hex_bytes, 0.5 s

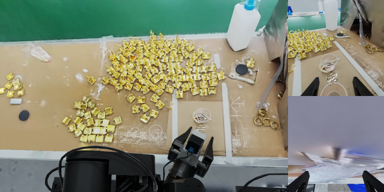R 543 463 80, 7 54 84, 100 -5 -5, 95. L 66 652 157, 47 24 85, 87 1 -49, 58. Camera 696, -12 91 40, 99 13 0

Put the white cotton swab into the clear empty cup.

8008008008008008000008E38097DA9CB5F574475A
